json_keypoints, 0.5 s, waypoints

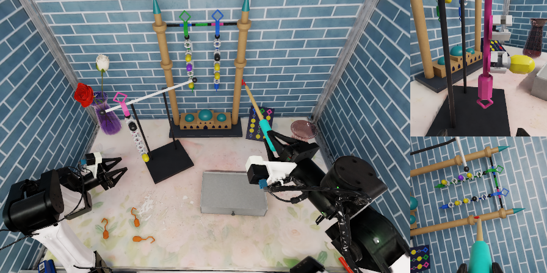R 237 -177 455, 89 46 -1, 12 -21 97, 20. L 369 307 151, 58 -81 0, -81 -58 3, 55. Camera -89 -39 847, 65 3 -76, 1 -100 -3
{"right": {"points": [130.8, -232.5, 456.1, 234.8, -172.9, 435.6, 239.6, -181.2, 473.9]}, "left": {"points": [299.5, 404.9, 151.3, 339.0, 285.6, 152.1, 399.8, 329.2, 150.2]}}

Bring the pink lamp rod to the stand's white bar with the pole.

{"right": {"points": [134.6, -292.5, 473.0, 250.9, -268.4, 453.5, 254.4, -282.1, 467.6]}, "left": {"points": [299.3, 404.8, 151.1, 338.8, 285.4, 152.0, 399.7, 329.1, 150.0]}}
